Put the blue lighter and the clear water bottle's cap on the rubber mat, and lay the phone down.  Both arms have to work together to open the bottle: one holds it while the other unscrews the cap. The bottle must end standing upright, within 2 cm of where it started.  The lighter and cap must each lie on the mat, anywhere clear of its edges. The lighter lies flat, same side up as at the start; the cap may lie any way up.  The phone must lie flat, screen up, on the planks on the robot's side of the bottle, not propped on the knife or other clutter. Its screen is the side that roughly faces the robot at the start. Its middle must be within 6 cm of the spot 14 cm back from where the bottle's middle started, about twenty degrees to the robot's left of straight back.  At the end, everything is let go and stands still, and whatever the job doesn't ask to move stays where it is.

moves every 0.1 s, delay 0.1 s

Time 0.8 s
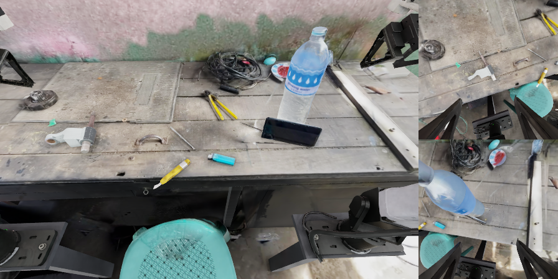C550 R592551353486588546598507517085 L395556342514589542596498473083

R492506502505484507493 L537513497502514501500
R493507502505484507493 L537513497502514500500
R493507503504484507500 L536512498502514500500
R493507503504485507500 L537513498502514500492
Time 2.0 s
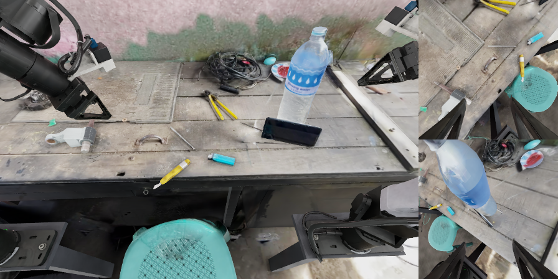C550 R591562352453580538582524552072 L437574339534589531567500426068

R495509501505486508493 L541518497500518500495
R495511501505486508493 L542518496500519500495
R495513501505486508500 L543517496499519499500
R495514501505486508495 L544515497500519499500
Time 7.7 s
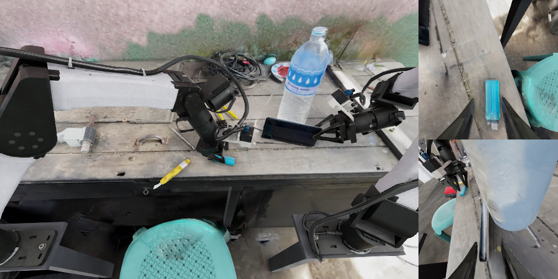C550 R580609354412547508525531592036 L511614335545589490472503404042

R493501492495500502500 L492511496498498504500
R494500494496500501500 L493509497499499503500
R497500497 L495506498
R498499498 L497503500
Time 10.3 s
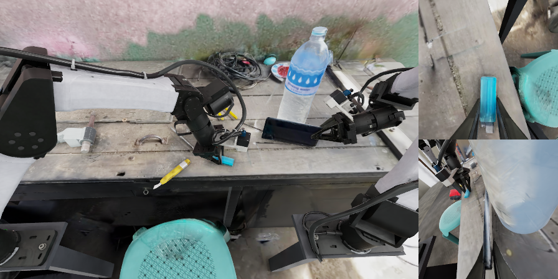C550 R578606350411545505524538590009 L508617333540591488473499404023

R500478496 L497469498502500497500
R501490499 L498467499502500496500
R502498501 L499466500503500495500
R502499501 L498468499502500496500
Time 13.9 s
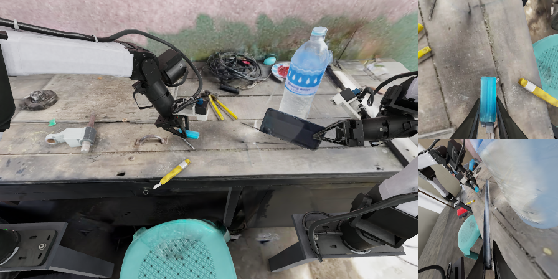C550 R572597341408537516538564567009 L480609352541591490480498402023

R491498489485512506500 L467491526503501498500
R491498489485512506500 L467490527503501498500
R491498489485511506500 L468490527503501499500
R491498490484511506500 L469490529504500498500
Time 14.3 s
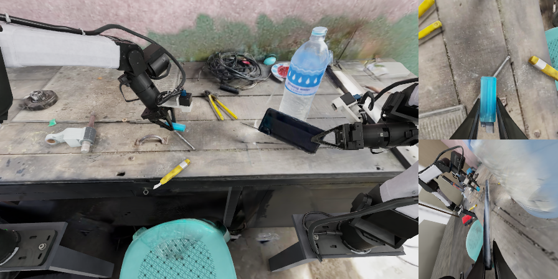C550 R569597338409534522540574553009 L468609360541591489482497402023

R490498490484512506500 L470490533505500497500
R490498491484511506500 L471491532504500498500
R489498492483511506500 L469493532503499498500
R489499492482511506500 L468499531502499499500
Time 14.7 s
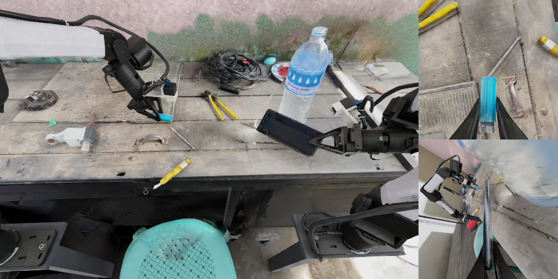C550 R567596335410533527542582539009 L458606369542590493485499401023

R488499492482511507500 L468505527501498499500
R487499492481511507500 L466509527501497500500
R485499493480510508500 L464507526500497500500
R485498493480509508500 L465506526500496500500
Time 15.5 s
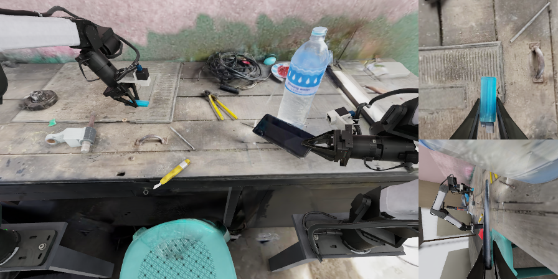C550 R561596333413535535540592506009 L435605384543590499497501400023

R483499493476510510500 L463509524501493500500
R484499494477509510500 L467510521501494500500
R484501493476509510500 L471513518500495500500
R485503494477508510500 L476516516500496500500
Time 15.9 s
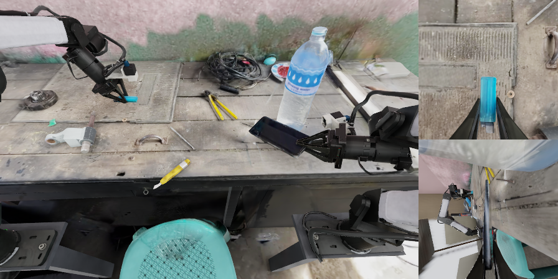C550 R557595332415536538535593492009 L424606390543590503504501400023

R486504493478507509500 L481517513
R489505494482506507500 L486514510
R493509495486504504500 L491514510500499500500
R495513496490502502500 L495515509
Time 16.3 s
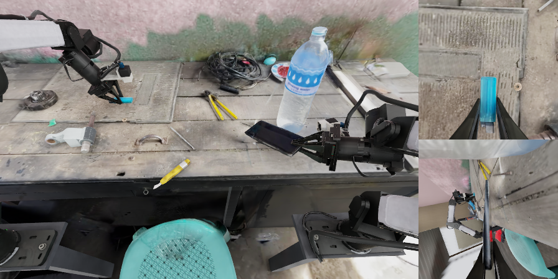C550 R554595332414535538526593473009 L418609392543590503508500400023

R496515497494501501500 L496516509
R496516496495500501500 L496517507
R496515495495500501500 L496519504
R496515496496500500500 L496521503
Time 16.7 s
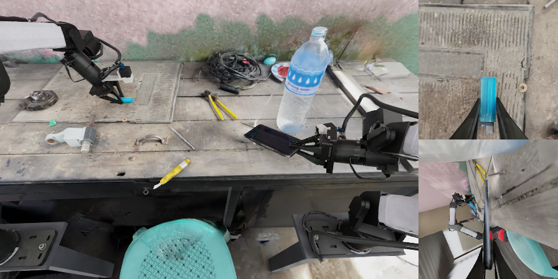C550 R553598332415535539523592468009 L418610394543590506508502400023

R496513496 L495522501
R497511496497499500500 L495522499497500500500
R497509495 L495520498497500500500
R497506496 L495517498497500500500
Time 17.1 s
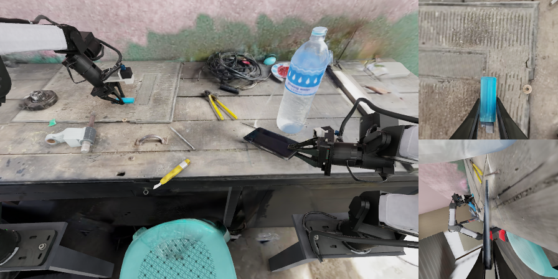C550 R553600332415536538523591466009 L418612395543590507508503400023

R497505497 L495516499497500500500
R497505497 L496515499
R497505497 L496515499
R498504497 L496513500
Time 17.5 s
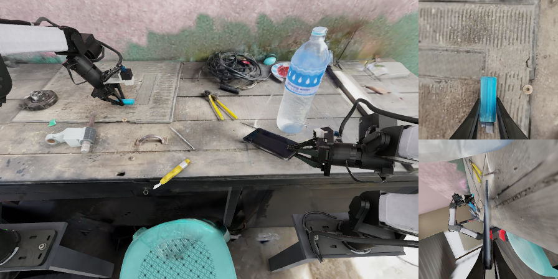C550 R553601331415536538523591466009 L418614394543590505508502400023

R498503498 L497507500
R499502499 L499502501
L501499502
L501499501
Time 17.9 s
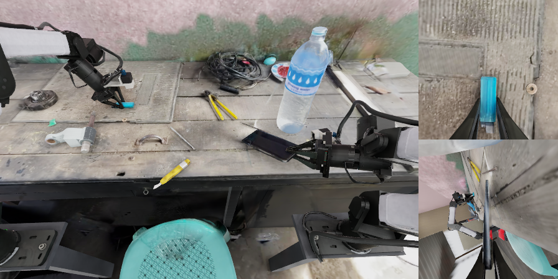C550 R552602331414536537523591466009 L417616394543590504508500400023

L501499501
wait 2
R500504501 L500499501500500500524
R500508502 L501499501500500500524
R500507500 L501499501500500500513
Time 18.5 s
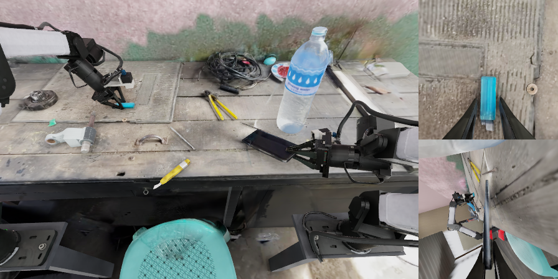C550 R552603331415536538524591467009 L417616394543590504508500400040

R499503499
R500501499500500500540
R500501499500500500540
R500501499500500500540 L500498501
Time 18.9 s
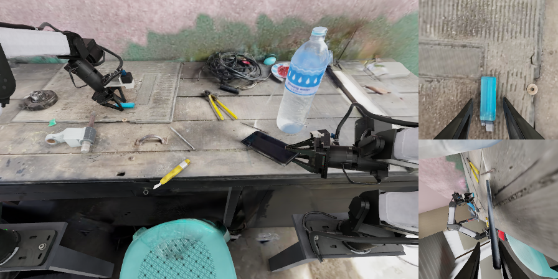C550 R552604331414536537523591466037 L417617394543590504508500400046

R500501499500500500540 L500498501
R500501499500501500533
R500501500500501500514
hold
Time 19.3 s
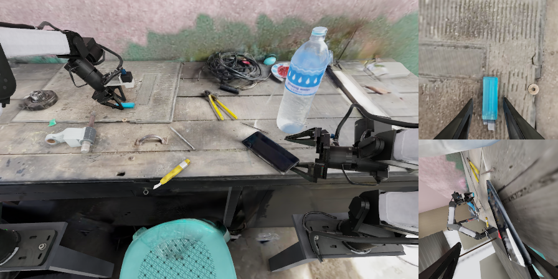C550 R552604331414535537523591467090 L417616395543590505508501400046

hold
hold
hold
L497487499
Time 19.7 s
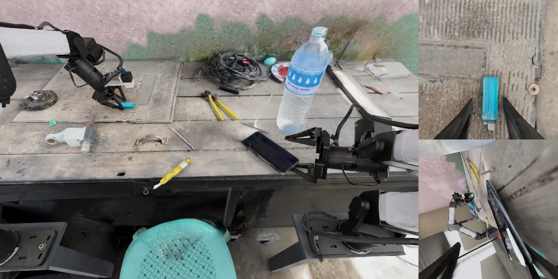C550 R552604331414535538523591466091 L417616395543590505508501400046

L493473498
L495463499502499498500
L497457501504499496500
L510454497505499492500
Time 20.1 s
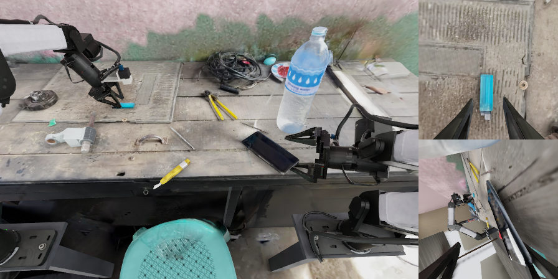C550 R552604331414535538522591466091 L416612393544590501509497400046

L522450496507499488500
L529449493507498486500
R500501500498500498500 L535451488505497484500
R500501500496500496500 L541455484504498483500
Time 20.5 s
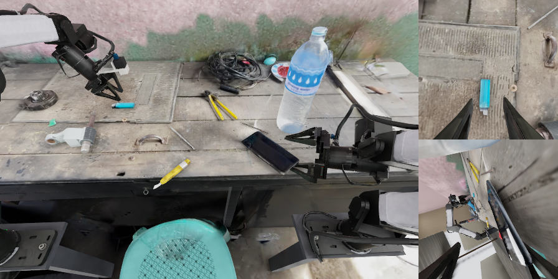C550 R552604331414535538522591466091 L419604393551586504510498400046

R501501500494500495500 L543458481502498482500
R503500503494500494500 L542458480501498482510
R504498507496500493500 L541456480501498482510
R505497509498500493500 L540456480500499482505
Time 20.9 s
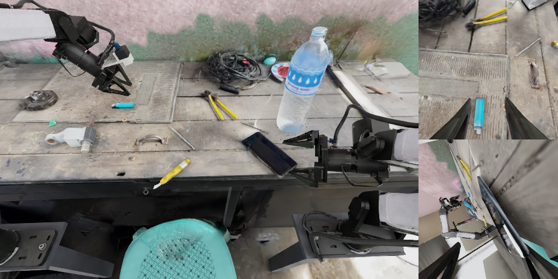C550 R551605328415541533525587457091 L433593389566575508511500401054

R506498507498500493500 L540456478500500482500
R507498506498500493500 L539457478499501482500
R507498505498500492500 L539458477498502483500
R508498504500500493500 L538457477498503483500
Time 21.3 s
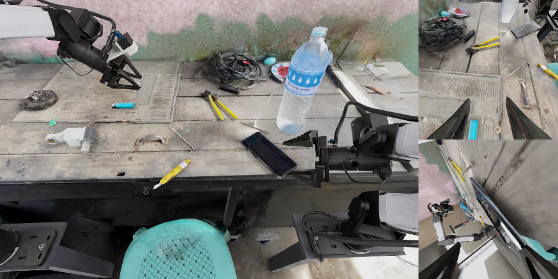C550 R552606327418548530529582450091 L445584385578563508511499401056

R509498503501499494500 L537457476498504484500
R511497502502499495500 L536457475498505484500
R513497501504499495500 L536457475498507485500
R515498499505499495500 L535457474498508485500
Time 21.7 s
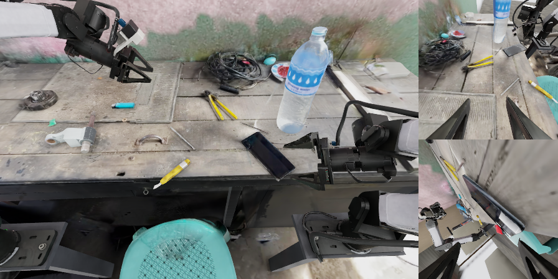C550 R553607325419552527532578446091 L457575381587550503506497400056

R515498499506499496500 L535457475499508486500
R512498503507499496500 L535454476500509486500
R509498506507498496500 L534451475499510486500
R507498507505498496500 L533448477500511486500
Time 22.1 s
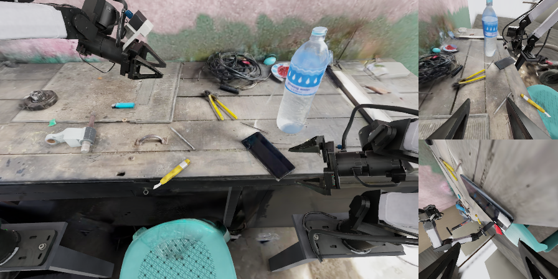C550 R556607322419552527532578446091 L467569376592540496498494400056

R506498507503499497500 L533447479501511486500
R506497507502500497500 L534451479501511486500
R506497507 L534459479499512487500
R505498505 L533463479496512488500
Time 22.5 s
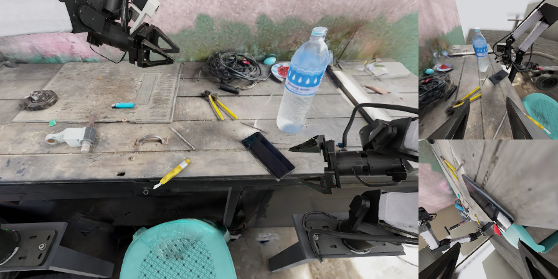C550 R556607323420553528535579449091 L479554371596524484484499401056

R503500503 L533467481495512489500
L530474482493511491500
L521483485492508495500
L517486487492506497500
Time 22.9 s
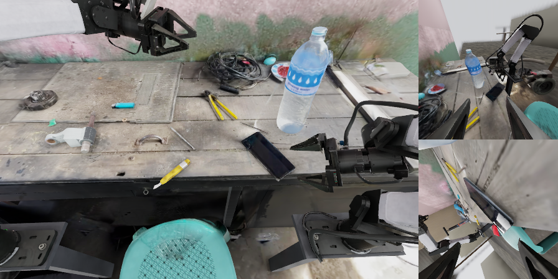C550 R557606324421554528536579450091 L489543366596511473472504404056

L516485490494505497500
L516485491495505497500
L515488491495505497500
L512490493495504498500
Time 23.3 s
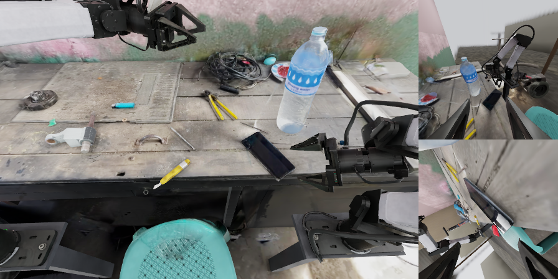C550 R557606324421554528536579450091 L494539363594505467466504406056

L510493494494503500500
L509494495495502500500
L510492495497502499500
L510492494498502498500
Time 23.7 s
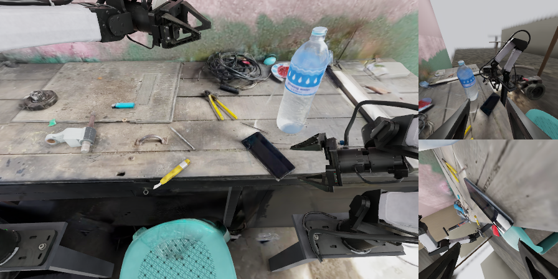C550 R557606324421554528536579450091 L497537362593502463463502407056

L510492495498501499500
L507496496496500500500
L505497498
L504499499
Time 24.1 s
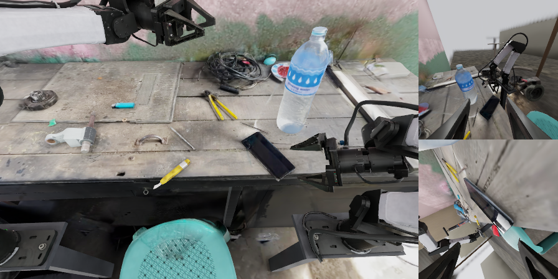C550 R557606324421554528536579450091 L498535360592500461461503408056

L504501499
L504501499
L504501499
L503501500
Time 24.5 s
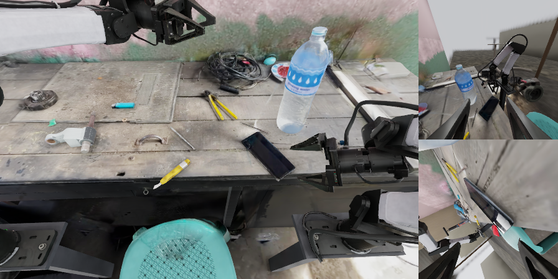C550 R557606324421554528536579450091 L499534360592500461461501408056

L502502500
L501502501
L501502501
L500502501
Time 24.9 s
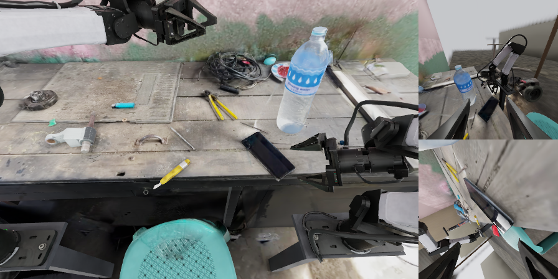C550 R557606324421554528536579450091 L499534360592500460460501408056

L500502501
hold
hold
hold
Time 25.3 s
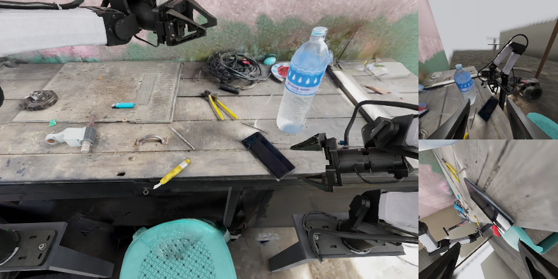C550 R557606324421554528536579450091 L499535360592500461461500408056

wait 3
R503494500508499498500
R507488500516497495500
R509483503523495492500
R510483506528493490500
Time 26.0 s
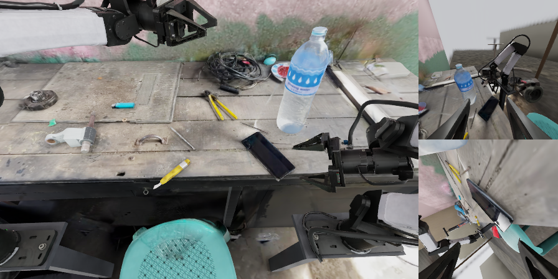C550 R559604324422554532537580453091 L499535360592500461461500408056

R509485509529493489500
R508487511529492489500
R507488514528492489500
R507489518528492490500
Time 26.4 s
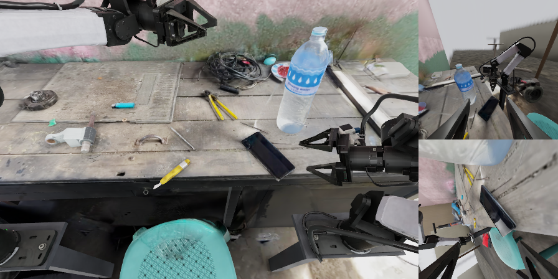C550 R562600326427553542548584476091 L499535360592500461461500408056

R507489519528493490500
R507488519528493490500
R506489517527494491500
R506490516526494491500
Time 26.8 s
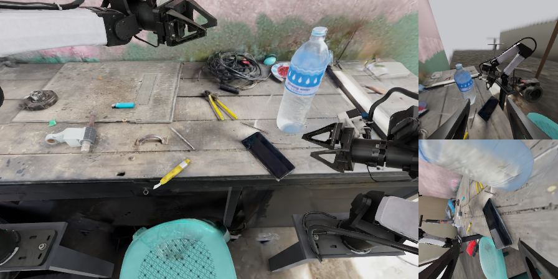C550 R566597334431549553559581503091 L499535360592500461461500408056

R504492514525493492500
R503494513524493492500
R502497511523493492500
R502500509521494493500
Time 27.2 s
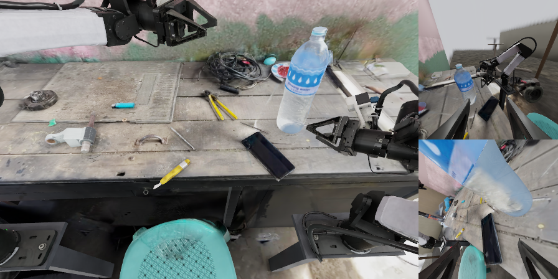C550 R570592342434540563568567529091 L499535360592500461461500408056

R501502508520494493500
R501502508520494494500
R501502508520493494500
R500503507519493494500
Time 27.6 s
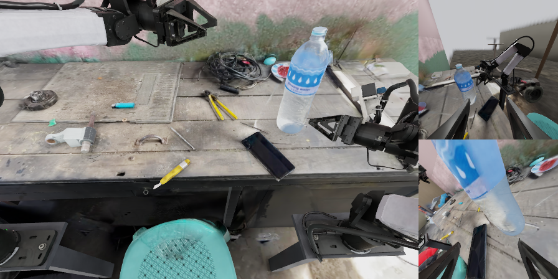C550 R573589349435530570574548548091 L499535360592500461461500408056

R500503506519494494500
R500503506519494494500
R498507500510496497500
R497508499507496498500
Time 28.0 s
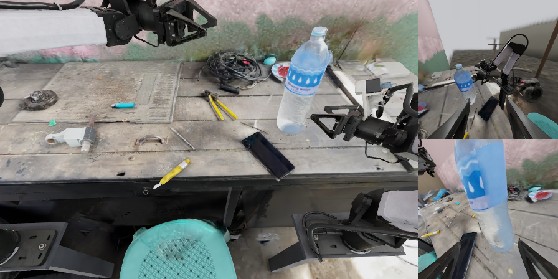C550 R576587354434519573575525561091 L499535360592500461461500408056

R498506500510496497500
R499506501510496497500
R497509496504497499500
R497509496503498500500
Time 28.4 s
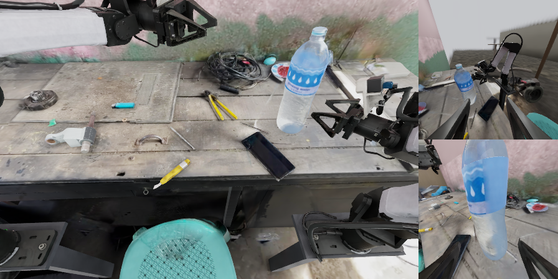C550 R577585357432513573574512567091 L499535360592500461461500408056

R498506498505498498500
R498508499504498499500
R498507499505498499500
R498507499504498499500
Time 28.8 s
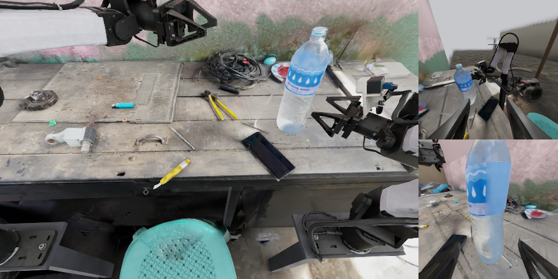C550 R578585359431509572573503569091 L499535360592500461461500408056

R497509496
R497507495498499502500
R497505495
R497506495497500502500
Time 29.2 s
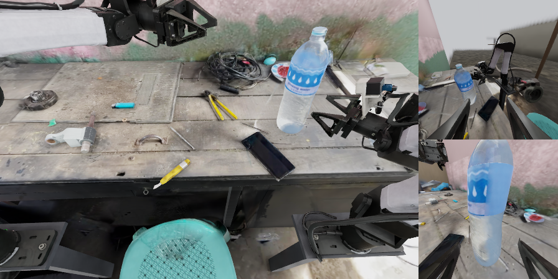C550 R578585360430507571571497570091 L499535360592500461461500408056

R497506495497501502500
R498506495497501502500
R498506496497501502500
R499505498
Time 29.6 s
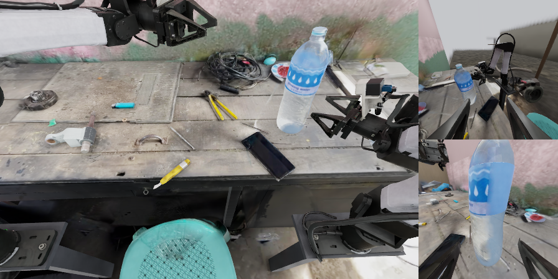C550 R578585359430507571571498570091 L499535360592500461461500408056

R499503499
R500502499
hold
hold
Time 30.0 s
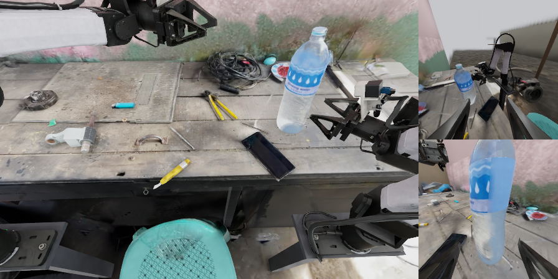C550 R577586358430507571571501570091 L499535360592500461461500408056

hold
R493497507502500501500
R485494513503499502500
R478499517498499505500
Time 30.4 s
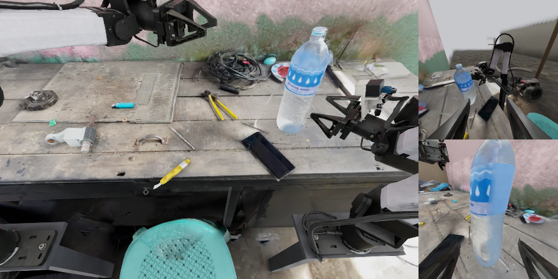C550 R578585359431505572572496569091 L499535360592500461461500408056

R478502518495500506500
R486501515496501504500
R490499516498501503500
R491496516
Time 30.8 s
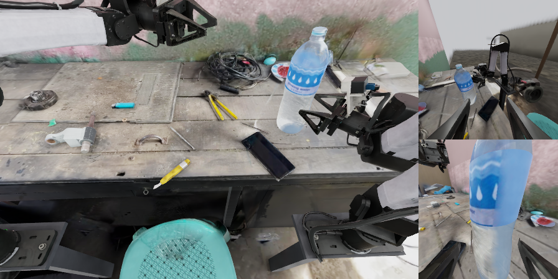C550 R571586363429504570570500571091 L499535360592500461461500408056

R491496517
R492494516
R493494513
R492494511503499500500
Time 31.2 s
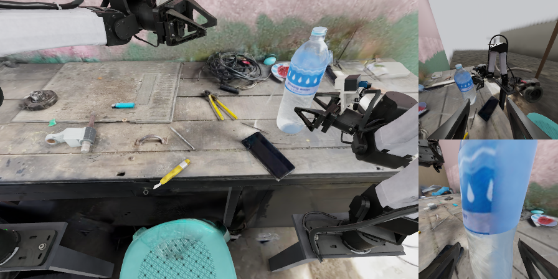C550 R569587366430504571571502570091 L499535360592500461461500408056

R492494511503499500500
R491494512
R491494512
R492494509503498499500
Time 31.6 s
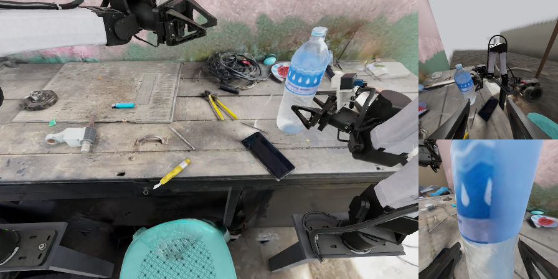C550 R567587368431503572572502569091 L499535360592500461461500408056

R494494507503498499500
R495494506503498499500
R495494506503498499500
R495494505503498499500
R495494505503498499500
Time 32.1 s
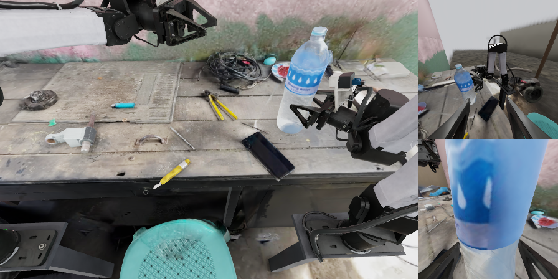C550 R567586369431503572572502569091 L499535360592500461461500408056

R497495504
R498497503
R499499501
hold
